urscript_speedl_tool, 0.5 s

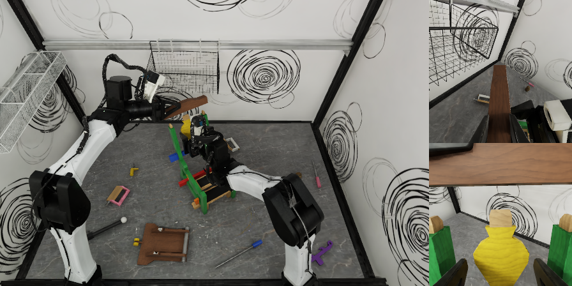R -76 658 599, -52 12 85, 85 1 52, 72. L -126 555 625, 87 24 43, 49 -31 -81, 24. Camera 897, 1 77 64, 100 -1 0

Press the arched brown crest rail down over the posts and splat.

speedl(in_tool([0.001, 0.000, 0.018, 0.00, 0.00, 0.00]), a=5) # right
rq_move(60) # right
speedl(in_tool([0.001, 0.000, -0.001, 0.00, 0.00, 0.00]), a=5) # left
rq_move(255) # left
